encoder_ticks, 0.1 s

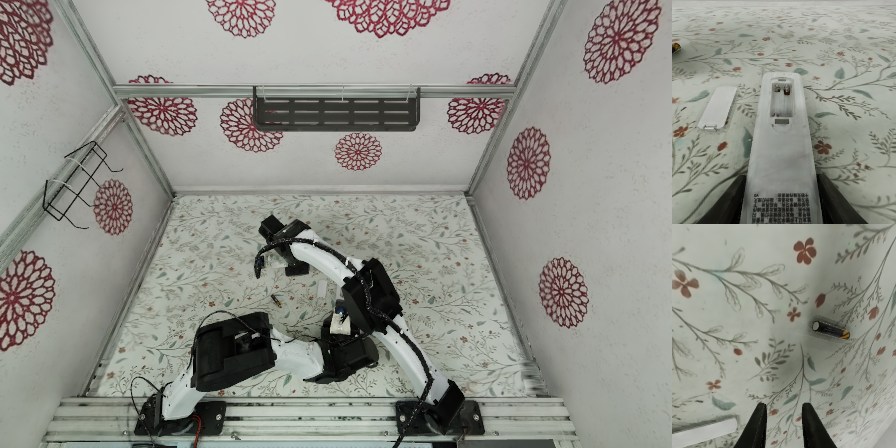R joints 46 143 130 -66 15 -51, 402 48 56, 35 -3 -94, 93 11 34, 26. L joints -75 125 63 7 -58 -52, 248 -79 15, 90 -8 -43, -8 -100 1, 49. Camera -127 -62 887, 64 0 -77, 0 -100 0
2567,3672,3522,1300,2213,1467,26,1197,3475,2768,2124,1386,1459,49

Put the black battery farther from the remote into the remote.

2565,3699,3563,1317,2211,1290,26,1197,3475,2768,2124,1386,1459,6
